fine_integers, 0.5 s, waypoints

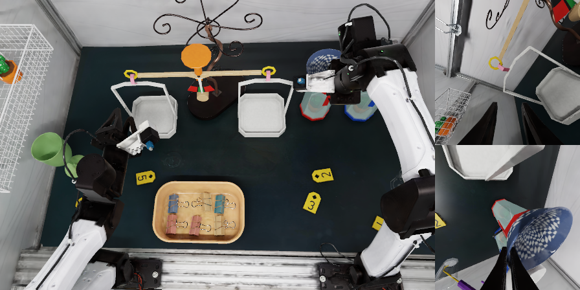R 446 -245 206, 40 0 -92, 92 -1 40, 4. L 352 281 238, 100 -1 -6, -6 -44 -89, 36. Camera 9 0 876, 39 7 -92, 2 -100 -7
44625,-24471,20551,20041,19876,4153,374,35178,28055,23819,-15871,9974,-15109,3577

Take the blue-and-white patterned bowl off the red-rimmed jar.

43939,-24590,25215,19727,19460,4616,0,30106,24664,20768,-20126,9202,-13636,3618
